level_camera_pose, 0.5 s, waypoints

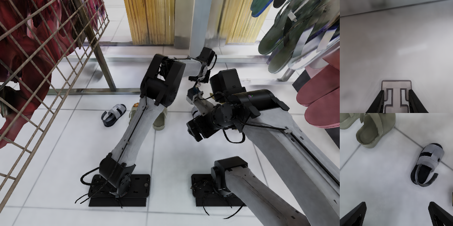R 102 437 284, -26 89 39, 82 -1 57, 87. L 161 547 669, 18 74 65, 97 0 -26, 35. Camera 561, -1 79 61, 100 1 0
R525609321474589539582499557087 L540637417518574565597500474035

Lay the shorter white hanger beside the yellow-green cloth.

R525609321474588539582499557088 L540636417517573566597501475018
